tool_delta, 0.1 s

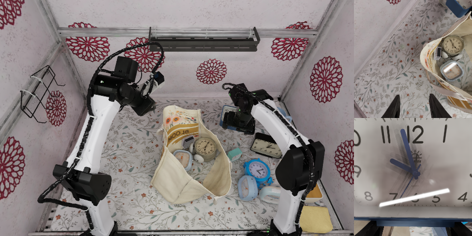R 255 719 533, 2 97 22, 96 4 -27, 81. L -100 557 529, 35 80 49, 64 18 -75, 41. Camera 891, 0 77 64, 100 0 0

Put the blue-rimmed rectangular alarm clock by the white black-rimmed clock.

R512499577498491518484 L500500500500500500501
